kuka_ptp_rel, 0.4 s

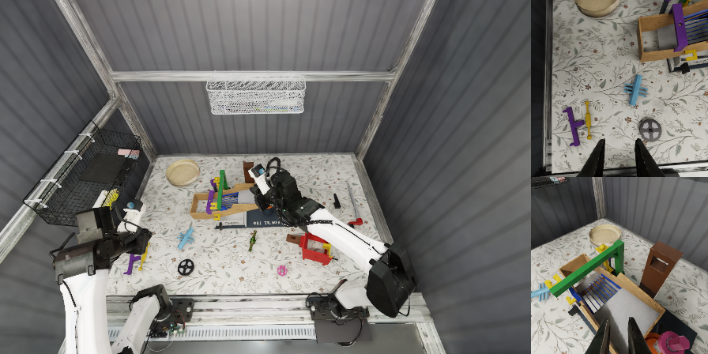R joints 37 80 62 -6 -5 -3, 340 -15 259, 64 64 -42, 70 -71 -1, 16. L joints 17 44 63 -75 10 22, 176 331 243, 58 -1 -82, -12 -99 -7, 25. Camera -119 -55 894, 63 0 -78, -1 -100 -1

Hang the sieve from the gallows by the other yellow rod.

R: GRIP(15.2)
L: PTP_REL {A1 23.22, A2 -2.29, A3 -8.93, A4 -0.96, A5 9.52, A6 19.59}
L: GRIP(24.6)
